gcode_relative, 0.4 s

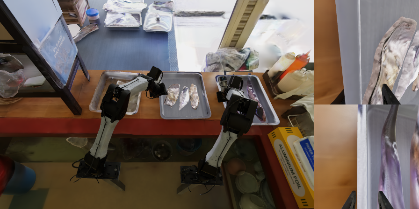R 473 -435 47, 53 -19 -82, 8 -96 27, 34. L 474 -51 31, 24 -50 -83, 6 -85 52, 44. Camera -165 -19 898, 54 0 -84, 5 -100 3

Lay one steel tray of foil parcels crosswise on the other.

T1 G91 G1 X0.1 Y-0.3 Z-0.7 A0.0 B0.0 C0.0 S32.9
T2 G91 G1 X-0.1 Y0.4 Z0.5 A0.0 B0.0 C0.0 S43.7
